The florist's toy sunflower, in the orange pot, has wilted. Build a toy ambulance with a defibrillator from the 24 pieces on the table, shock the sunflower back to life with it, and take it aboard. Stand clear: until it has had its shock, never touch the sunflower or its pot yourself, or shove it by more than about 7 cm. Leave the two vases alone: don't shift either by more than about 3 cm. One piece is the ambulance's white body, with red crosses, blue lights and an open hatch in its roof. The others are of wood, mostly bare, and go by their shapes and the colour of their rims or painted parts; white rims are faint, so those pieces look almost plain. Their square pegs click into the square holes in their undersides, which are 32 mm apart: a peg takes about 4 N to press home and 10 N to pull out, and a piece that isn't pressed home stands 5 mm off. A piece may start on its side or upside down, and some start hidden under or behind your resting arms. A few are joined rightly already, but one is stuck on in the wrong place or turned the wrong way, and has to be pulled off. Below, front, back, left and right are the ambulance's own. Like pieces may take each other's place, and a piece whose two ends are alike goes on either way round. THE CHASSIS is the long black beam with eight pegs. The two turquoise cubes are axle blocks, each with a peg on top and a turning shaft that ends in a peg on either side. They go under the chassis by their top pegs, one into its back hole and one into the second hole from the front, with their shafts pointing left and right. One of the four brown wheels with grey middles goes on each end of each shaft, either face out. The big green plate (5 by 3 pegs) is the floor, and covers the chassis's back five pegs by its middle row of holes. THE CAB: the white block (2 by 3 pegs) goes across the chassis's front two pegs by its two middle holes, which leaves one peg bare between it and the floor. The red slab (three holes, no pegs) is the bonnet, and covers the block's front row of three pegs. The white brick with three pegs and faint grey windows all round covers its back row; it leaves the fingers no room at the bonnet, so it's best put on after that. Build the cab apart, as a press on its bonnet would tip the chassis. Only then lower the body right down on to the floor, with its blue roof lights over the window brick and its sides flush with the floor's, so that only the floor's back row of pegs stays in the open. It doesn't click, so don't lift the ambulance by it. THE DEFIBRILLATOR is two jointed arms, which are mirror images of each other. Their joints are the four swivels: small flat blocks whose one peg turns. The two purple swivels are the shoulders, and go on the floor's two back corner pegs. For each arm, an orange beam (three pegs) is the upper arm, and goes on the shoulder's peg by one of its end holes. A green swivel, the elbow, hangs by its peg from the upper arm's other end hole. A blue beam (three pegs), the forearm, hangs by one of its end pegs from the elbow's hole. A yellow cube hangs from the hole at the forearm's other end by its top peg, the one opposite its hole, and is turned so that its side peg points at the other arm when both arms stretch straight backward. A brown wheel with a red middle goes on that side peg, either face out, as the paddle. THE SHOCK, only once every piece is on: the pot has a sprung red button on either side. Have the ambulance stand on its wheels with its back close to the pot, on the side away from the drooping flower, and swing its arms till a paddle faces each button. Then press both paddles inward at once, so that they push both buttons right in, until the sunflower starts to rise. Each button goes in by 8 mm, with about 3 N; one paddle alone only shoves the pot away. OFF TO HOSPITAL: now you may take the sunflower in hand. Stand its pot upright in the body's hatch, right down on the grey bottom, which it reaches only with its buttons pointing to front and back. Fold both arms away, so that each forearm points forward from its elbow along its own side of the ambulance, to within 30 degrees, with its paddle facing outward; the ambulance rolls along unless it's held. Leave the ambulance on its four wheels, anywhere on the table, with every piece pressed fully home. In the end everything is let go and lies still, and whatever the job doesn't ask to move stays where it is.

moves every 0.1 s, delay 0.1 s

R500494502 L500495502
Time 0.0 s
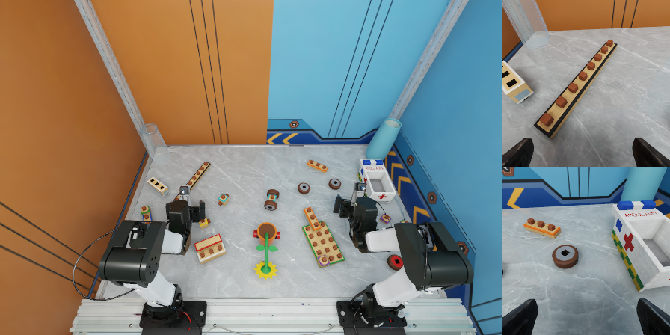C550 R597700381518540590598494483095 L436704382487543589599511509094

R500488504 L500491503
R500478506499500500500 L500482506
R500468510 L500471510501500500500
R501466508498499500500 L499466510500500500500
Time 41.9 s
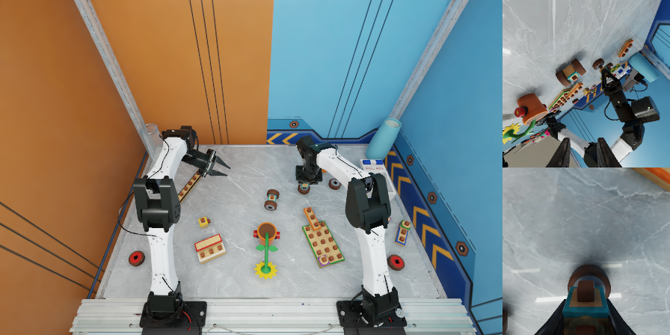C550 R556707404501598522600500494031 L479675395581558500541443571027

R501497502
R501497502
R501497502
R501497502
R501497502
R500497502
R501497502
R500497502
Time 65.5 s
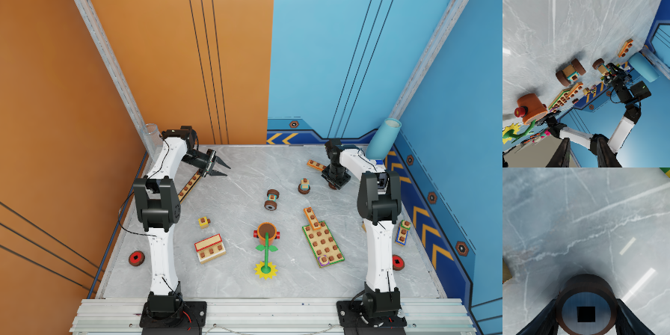C550 R591717408520597516563500422051 L479675395581558500541443571027

R500498501501500500460
R500498501501500500460
R500498501
R500498501
R500498501
hold
R500498501
hold
R500498501
hold
R500490501
R499482500
R487468498500490500490
R475455497500481501490
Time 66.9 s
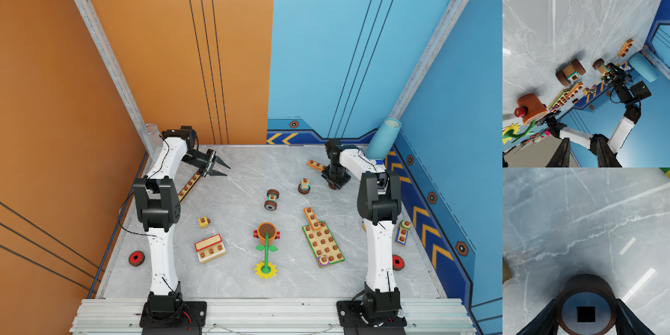C550 R591717408520597515564499423051 L479675395581558500541443571027

R460446496500470501490
R447438496502463503490
R437436494502457504490
R436438492502455504490
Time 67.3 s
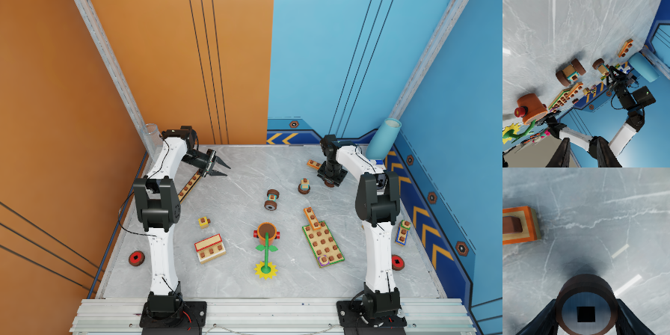C550 R580707406516597518584496446051 L479675395581558500541443571027

R439442490502455504490
R441445488501455503490
R449459489502461503490
R455471490502466504490
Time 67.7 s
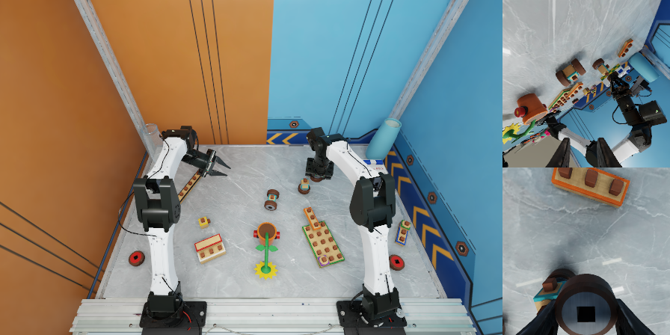C550 R563697405506597522599497485051 L479675395581558500541443571027

R471486491501477504490
R482494493501486504490
R489492496502492504490
R490484500504495505490
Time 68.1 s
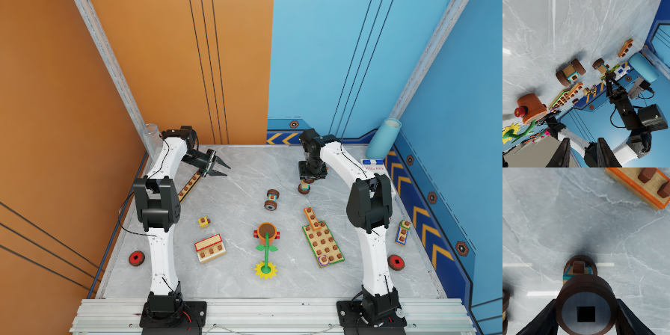C550 R559699403503598521600496502051 L479675395581558500541443571027

R490484500504497505490
R490484499503498505490
R490484499503498505490
R490484499503498505490
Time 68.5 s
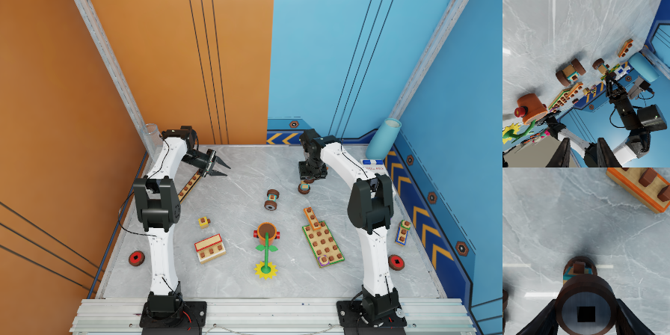C550 R559699403503598522600496503051 L479675395581558500541443571027

R490484499503498504490
R490484499503498505490
R490484499502498504490
R490484499502498504490
R490484499503498505490
R490484499503498505490
R490484499502498505490
R490484499502498504490
R490484499502498504490
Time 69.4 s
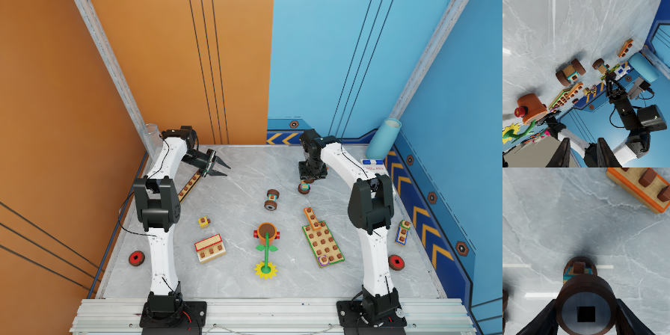C550 R559699403503598522600496503051 L479675395581558500541443571027

R490484499502498504490
R490484499502498504490
R490484499502498504490
R490484499502498504490
R492485500503498504490
R495487500503499503490
R499490501
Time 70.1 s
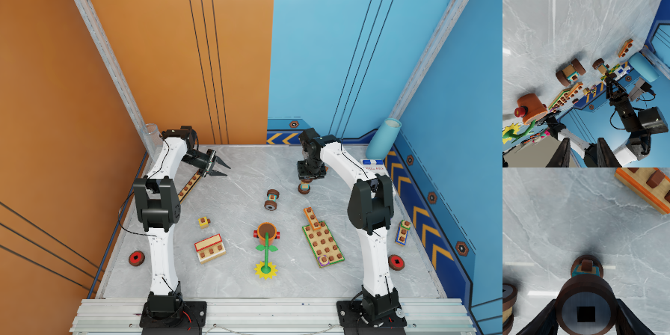C550 R556697403500597522600499505051 L479675395581558500541443571027

R500494501
R501498501
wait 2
R501502501501499499490
R501505500501497499490
R501507500502496499490
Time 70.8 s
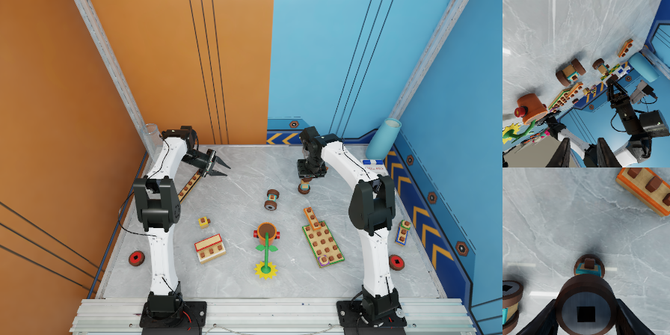C550 R556695403498597523600500506051 L479675395581558500541443571027

R501510499502496499490
R501509501503495499490
R500505503503497499490
R500502504503498500490
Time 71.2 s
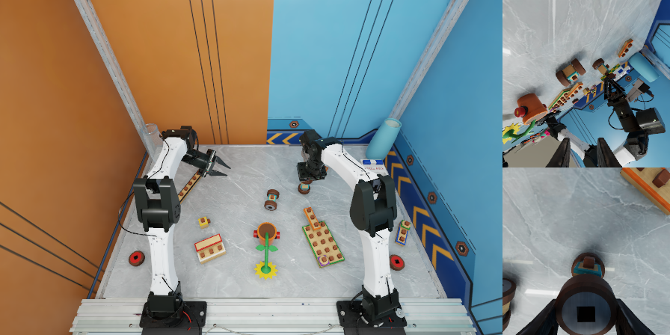C550 R556698401499597523599499510051 L479675395581558500541443571027

R500500503503499500490
R500500502
hold
hold
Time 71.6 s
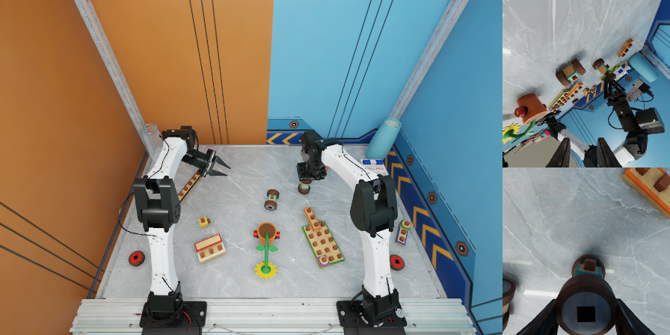C550 R556698402498597524599499511051 L479675395581558500541443571027

hold
hold
hold
hold
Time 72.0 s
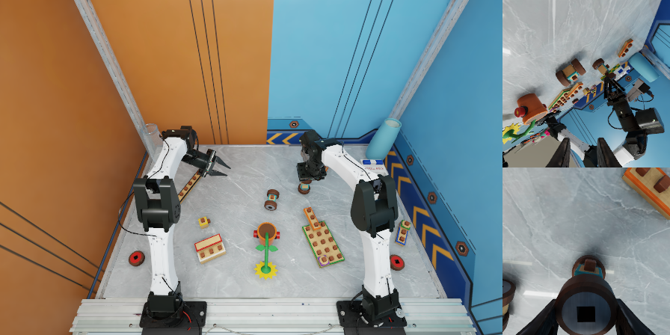C550 R556698402498597525599499511051 L479675395581558500541443571027

hold
hold
hold
hold
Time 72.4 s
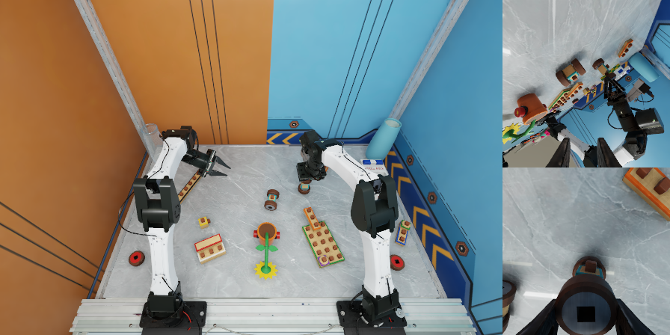C550 R556698402498597526599499512051 L479675395581558500541443571027

R501501500
R502501500
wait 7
R502500501
R502500501
hold
hold
hold
hold
hold
R500502500499500499490
R500505500
R500507500
R501509500498500498490
R502512499497500498490
R502514498496500498490
R503517496495500498490
R503519495495500498490
R502519495495500498490
R502518495495500498490
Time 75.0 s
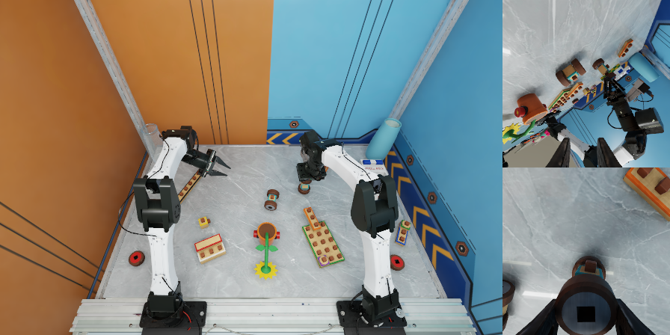C550 R556699402498597525599499512051 L479675395581558500541443571027

R501512499497501499490
R501507501498501499490
R500507501
R500507501
R500507501
R501507501
R501508501
R501509500
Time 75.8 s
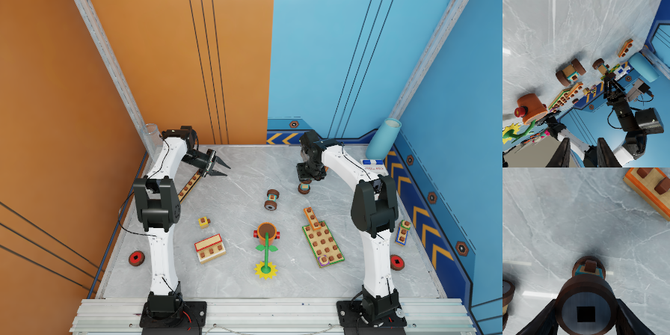C550 R556698402498597526599499512051 L479675395581558500541443571027

R501510500
R501510499
R501510499
R501510499497500499490
R501510499
R501510499
R501510499
R501510499
R501510499
R500510499
R500510499
R500510499
R501510499
R501510500
R500509499
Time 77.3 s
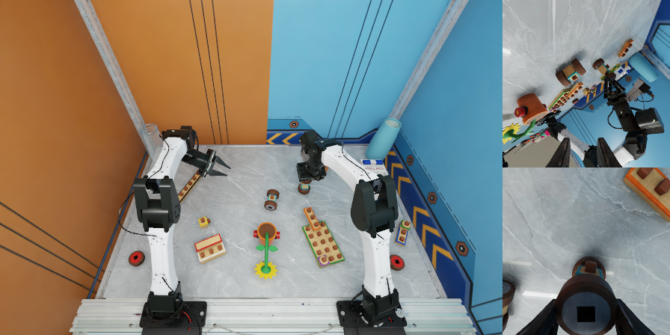C550 R556699402498597525599499512051 L479675395581558500541443571027

R500507499
R500506499
R501506499
R501507499
R500507499
R500507499
R500504499500501499490
R501501499501501498490
R501499499502501498490
